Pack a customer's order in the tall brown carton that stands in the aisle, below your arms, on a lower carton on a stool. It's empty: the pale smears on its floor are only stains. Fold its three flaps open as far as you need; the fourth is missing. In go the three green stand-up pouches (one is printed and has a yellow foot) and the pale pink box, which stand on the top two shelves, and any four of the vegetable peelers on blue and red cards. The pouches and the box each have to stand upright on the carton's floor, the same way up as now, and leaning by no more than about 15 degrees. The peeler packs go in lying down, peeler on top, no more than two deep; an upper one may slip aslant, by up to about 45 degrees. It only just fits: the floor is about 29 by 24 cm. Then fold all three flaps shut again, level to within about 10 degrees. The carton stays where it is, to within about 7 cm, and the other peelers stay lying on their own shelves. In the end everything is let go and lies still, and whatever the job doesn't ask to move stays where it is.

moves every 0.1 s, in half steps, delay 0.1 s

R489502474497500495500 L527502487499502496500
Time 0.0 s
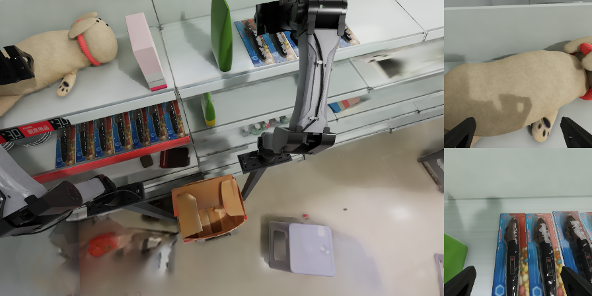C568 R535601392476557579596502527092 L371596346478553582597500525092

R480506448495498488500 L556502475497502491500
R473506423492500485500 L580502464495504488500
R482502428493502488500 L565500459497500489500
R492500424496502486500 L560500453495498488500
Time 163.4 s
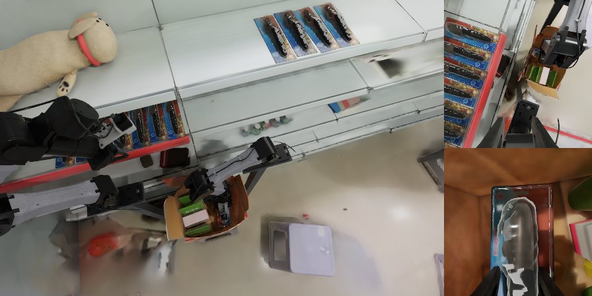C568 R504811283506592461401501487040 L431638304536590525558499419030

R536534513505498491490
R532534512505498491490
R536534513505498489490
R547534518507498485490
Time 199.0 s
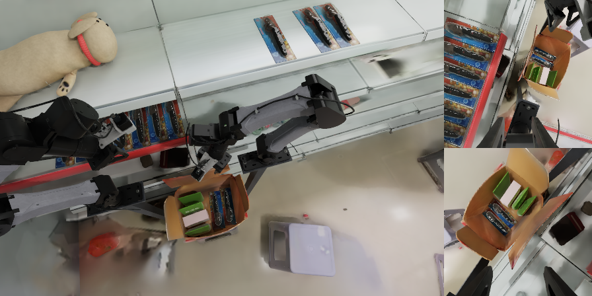C568 R489681308470593477422490562056 L431638304536590525558500419030

R545366572500550508500
R550368569500550513505
R553370566500548515505
R557374561501548517500
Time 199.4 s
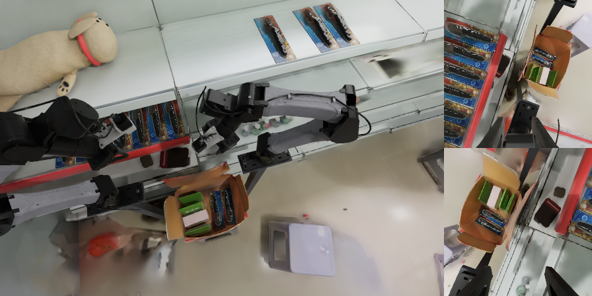C568 R493659321456589487443483580060 L431638304536590525558500419030

R557376559502546520500
R555384554504546520500
R553388554507544519500
R548398554509542517500
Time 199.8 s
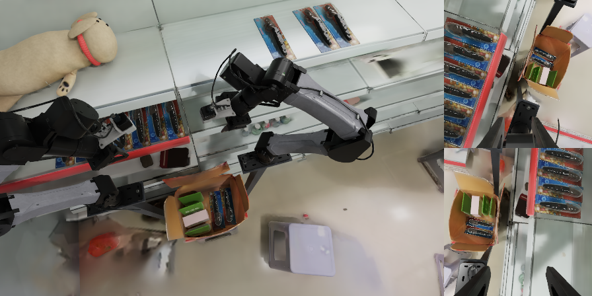C568 R499640333444583504470476592060 L431638304536590525558500419030

R545406558512542516500
R544418561513542512500
R541426565514540510500
R536440567511538505500
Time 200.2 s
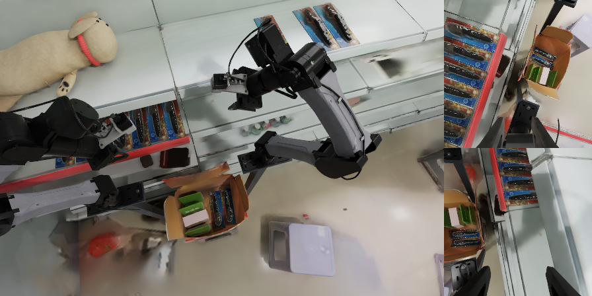C568 R507625345442577526500468595060 L431638304536590525558500419030

R534450567511536503500
R526462552510526503500
R531464551510526503500
R537464557510528503500
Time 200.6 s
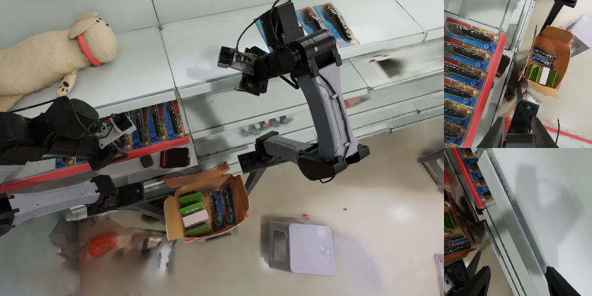C568 R512620356448576539520466592060 L431638304536590525558500419030

R535464557510526503500
R539468558508526502500
R541468556508526502500
R547468558508528502500
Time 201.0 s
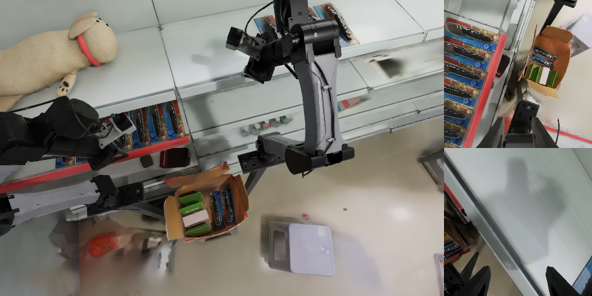C568 R520617366457575549537465586060 L431638304536590525558500419030

R550470557507528504500
R554472556505526504500
R558472557507526506500
R538474539507516504500
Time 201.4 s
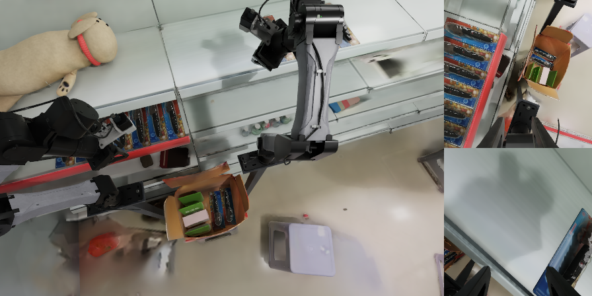C568 R530614377466576556553467578060 L431638304536590525558500419030

R540478535505516504500
R545472537507518504500
R563470546507524506500
R549480538505518506500
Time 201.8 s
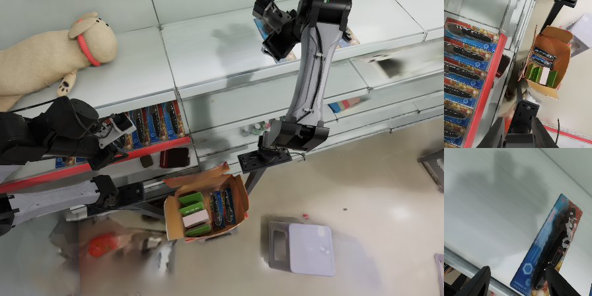C568 R539613384471575559564469570060 L431638304536590525558500419030

R548484535505516506505
R552482535506516508505
R567476541508522509500
R552480535507516506500
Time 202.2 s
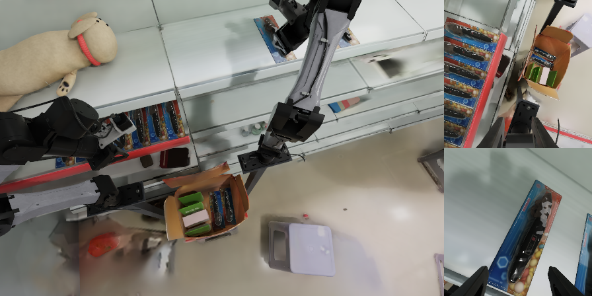C568 R550613390476575561574474562065 L431638304536590525558500419030

R553482533507514506500
R559480534508516509500
R573480537507520511500
R555484531506514508500
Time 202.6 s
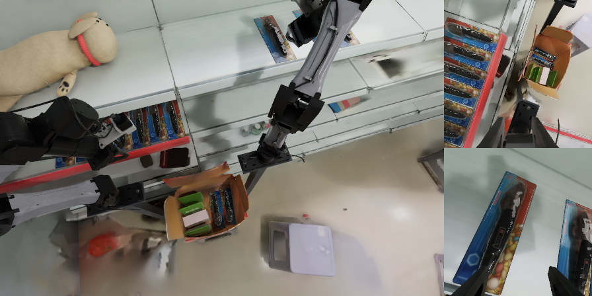C568 R561613396479575563582478553065 L431638304536590525558500419030

R554486529508514509500
R559484526509516511500
R572484530509518511500
R560484529507516511500
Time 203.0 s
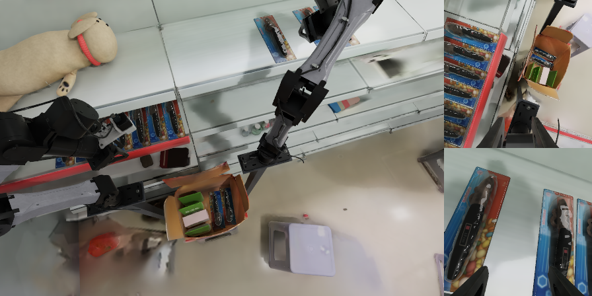C568 R572613399482574565588482545065 L431638304536590525558500419030

R551488526507512511500
R540486518509510511500
R537484515510512509500
R531486514508510509500
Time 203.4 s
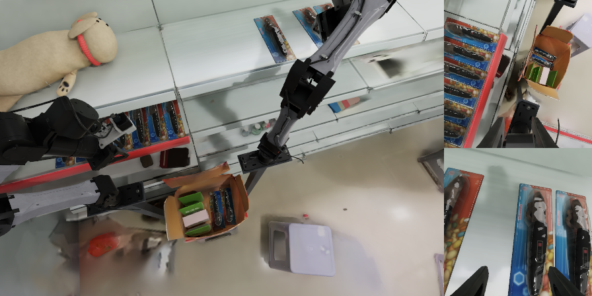C568 R581614402482572567591486539065 L431638304536590525558500419030

R524484516508508507500
R523484515508508507500
R519484512507506506500
R519484514507506504500
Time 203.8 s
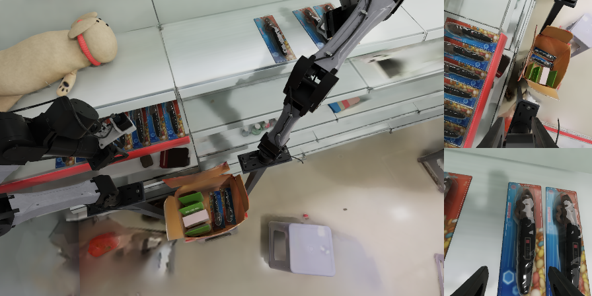C568 R585614403482571568593489536065 L431638304536590525558500419030

R517486512507506504500
R514490508505506506500
R512488510505506504500
R508486509505504504500
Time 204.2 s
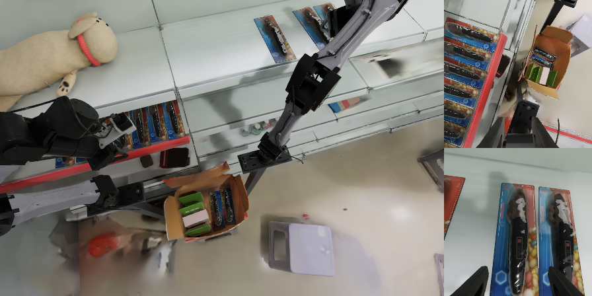C568 R587614404483571569593490534065 L431638304536590525558500419030

R504486507505504504500
R502486507506502502500
R500488506
R500488506
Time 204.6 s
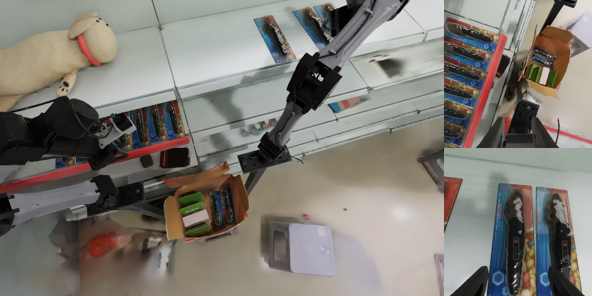C568 R588614405483570569594490534065 L431638304536590525558500419030

R500488506
R501488504
R501492504
R501496502
hold
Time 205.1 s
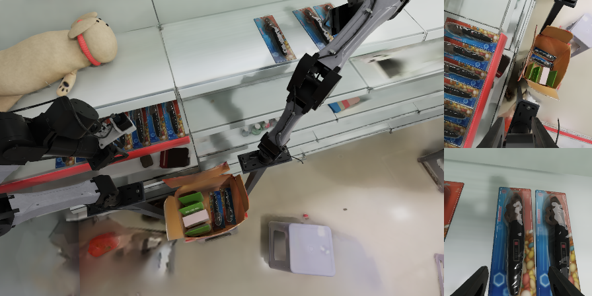C568 R588613405483569570594490533065 L431638304536590525558500419030

hold
hold
R493510529489504488500
R486520554479506479500
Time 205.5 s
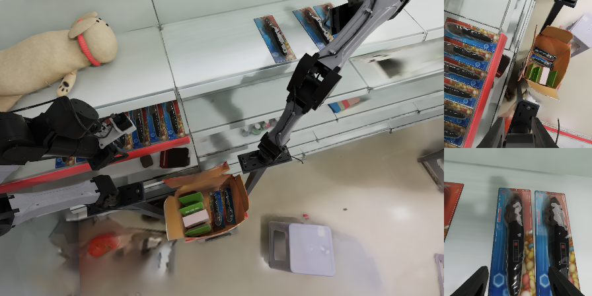C568 R588612405483569571594490532065 L431638304536590525558500419030

R487522557476506476500
R489536557469510472500
R501544552464518468500
R502558540461520469500
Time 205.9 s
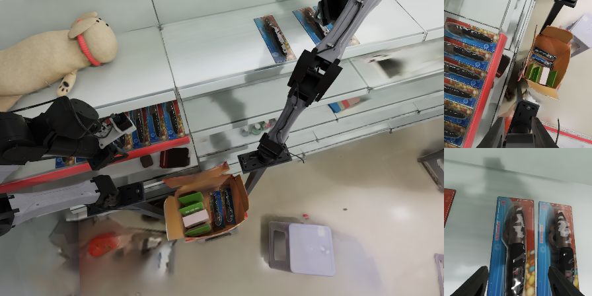C568 R584614416489575565592484535065 L431638304536590525558500419030

R498572527458518475500
R509566498463518483500
R516548488473516486500
R514528481483512488493
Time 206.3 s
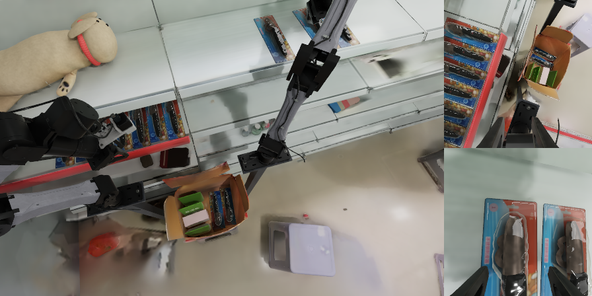C568 R583623424499585553593480532065 L431638304536590525558500419030

R506522481486508492493
R503518484488506492500
R502510486490504491500
R500506487492502491500
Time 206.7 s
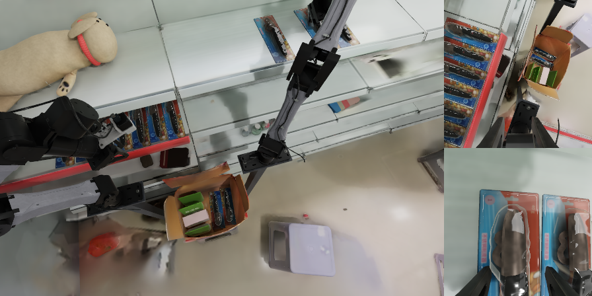C568 R584625423501586551593481530059 L431638304536590525558500419030

R500506487492502491500
R500504487494502492490
R500500487495502494490
R501498490497502495494
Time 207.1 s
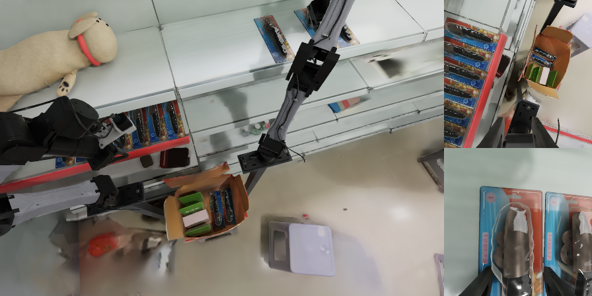C568 R583626422502588548593480531049 L431638304536590525558500419030

R505496491
R504496493
R502496494
R499496496500500500460
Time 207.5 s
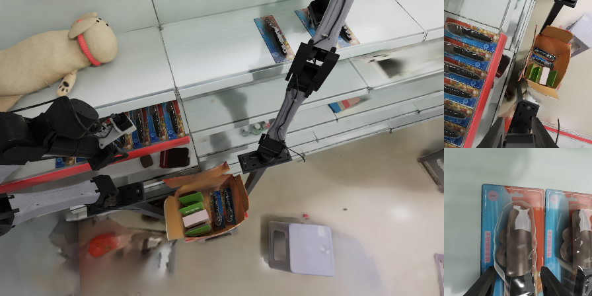C568 R584626422505588548593479530049 L431638304536590525558500419030

R499496498500498500460
R497498497501498502460
R497496497501498502460
R497498497501498502460
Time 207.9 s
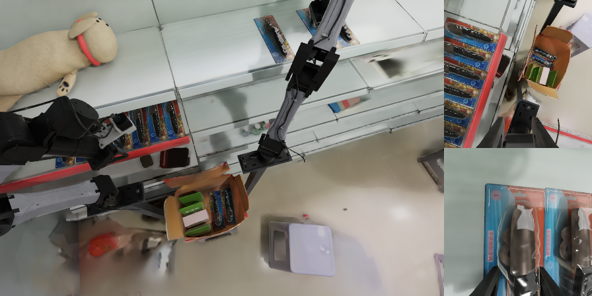C568 R584626422505588547593478530041 L431638304536590525558500419030

R496498499
R496498499
R496498499
R496498501
R499480489508496507490
R504460478517494512490
R507442469526492516490
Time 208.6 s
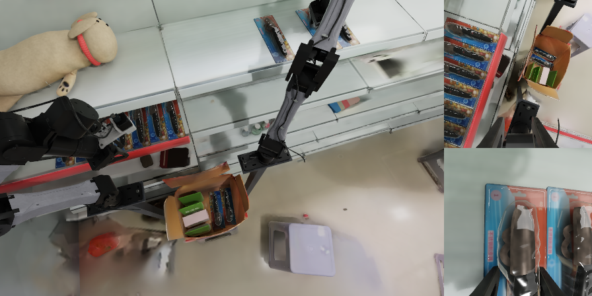C568 R584625420503587549593480530041 L431638304536590525558500419030

R508432465532492518490
R498452480524490516490
R490476497515488511490
R489496509506490508490
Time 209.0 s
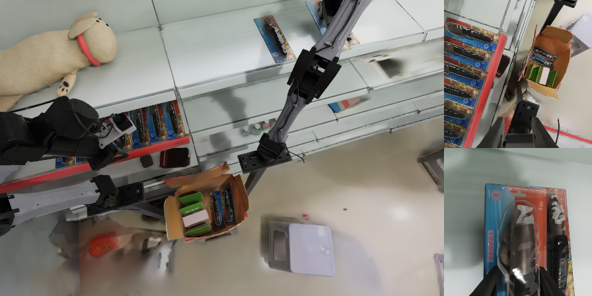C568 R586616414498581559594481528041 L431638304536590525558500419030

R492502512505492506490
R497504511503494505490
R498502512503494503490
R501504511
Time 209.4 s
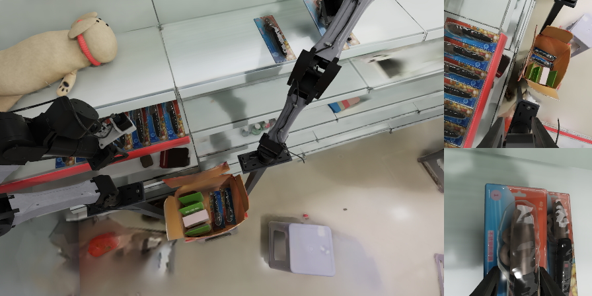C568 R584616414495580560594483530041 L431638304536590525558500419030

R503504509
R505504510
R508504509
R508506509
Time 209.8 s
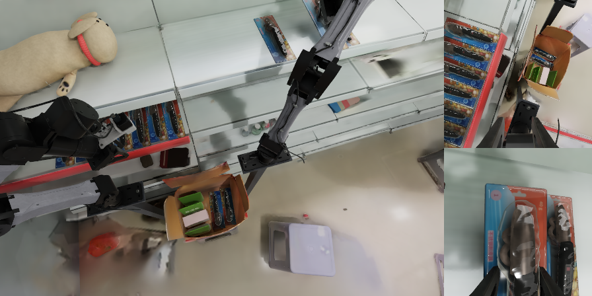C568 R584615415494580560593483532041 L431638304536590525558500419030

R508504507
R507500504
R505498504
R503496503
